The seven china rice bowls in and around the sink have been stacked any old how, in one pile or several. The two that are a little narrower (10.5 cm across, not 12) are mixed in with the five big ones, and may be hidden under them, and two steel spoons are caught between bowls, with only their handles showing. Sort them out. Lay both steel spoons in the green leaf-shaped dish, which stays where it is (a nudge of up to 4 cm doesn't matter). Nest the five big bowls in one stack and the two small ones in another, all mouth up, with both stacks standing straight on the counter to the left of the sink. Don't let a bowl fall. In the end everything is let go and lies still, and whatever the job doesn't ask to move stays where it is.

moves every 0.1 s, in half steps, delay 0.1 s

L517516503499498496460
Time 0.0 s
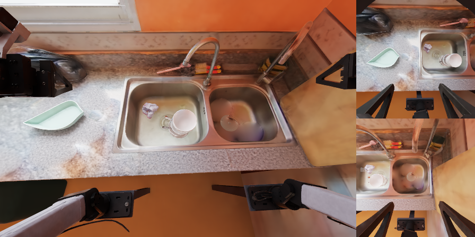C565 R597562308496587548600502504092 L423563299502589546600497503092

L535532504496494493460
L555550507493490487460
L562550508496486484481
L558542512500482486490
L557542514501480484500
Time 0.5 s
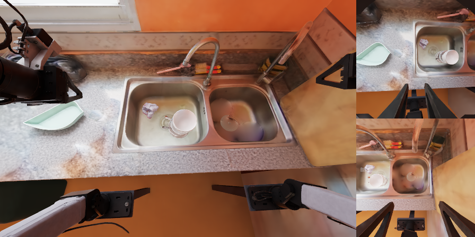C565 R597562308496587548600502504092 L433574299508592538599490504034

L559542517501478484500
L561544515500478483500
L562544517500476483500
L561546518501476482500
L562548520499476482500
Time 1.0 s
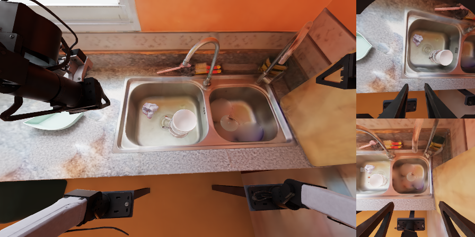C565 R597562308496587548600502504092 L446585300513593534597482513034

L564550521499478482500
L567552524499478482500
L568558522496478482500
L568562522494478480500
L569560524494480480500
